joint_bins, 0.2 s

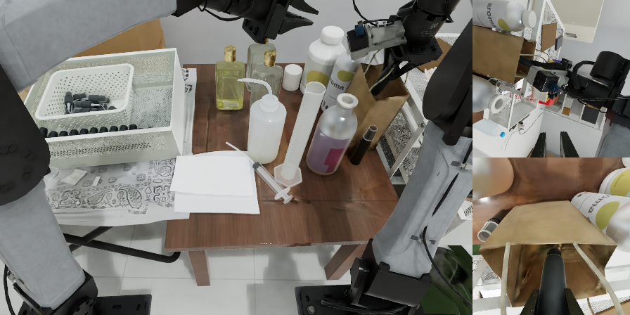R joints -17 114 118 -85 -2 -105, 389 -345 202, 16 -1 -99, 99 -3 16, 22. L joints -35 102 98 -23 38 -80, 358 -143 330, 23 -91 -36, 22 -31 93, 14. Camera -98 -1 554, 62 -5 -78, -5 -100 2

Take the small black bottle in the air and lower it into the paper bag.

129 137 121 135 130 128 31 127 120 115 141 119 137 32
